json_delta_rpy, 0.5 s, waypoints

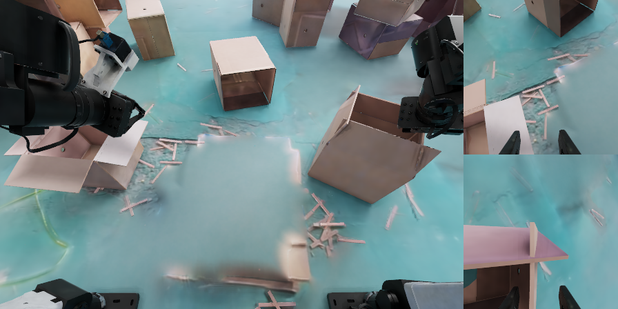R 330 -430 223, 24 -57 -79, -47 -78 42, 38. L 344 202 276, 69 -18 -70, -42 -89 -19, 37. Camera 37 -7 554, 57 1 -82, 0 -100 -2

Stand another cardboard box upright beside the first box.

{"right": {"position": {"x": 15.0, "y": -7.2, "z": -17.1}, "rotation": {"roll": 1.0, "pitch": -1.1, "yaw": 1.3}, "grip": 0.00}, "left": {"position": {"x": 0.0, "y": 0.0, "z": 0.1}, "grip": 0.40}}
